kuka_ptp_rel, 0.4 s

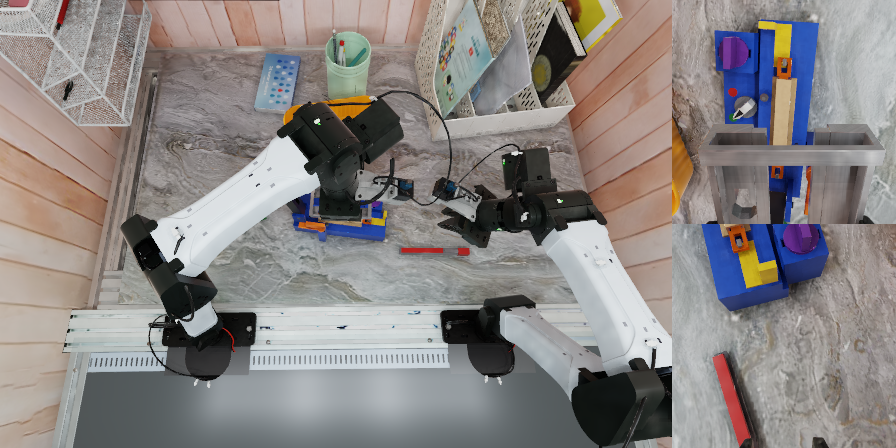R joints 6 60 46 -56 -29 -56, 206 -199 126, 22 52 -82, 92 -39 0, 26. L joints -54 106 112 -87 0 41, 218 5 206, 8 -11 -99, -99 8 -9, 58. Camera -18 20 808, 30 1 -95, -1 -100 -1

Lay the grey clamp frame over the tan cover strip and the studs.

L: PTP_REL {A1 1.09, A2 6.49, A3 -6.50, A4 9.85, A5 -1.21, A6 0.08}
L: GRIP(51.6)
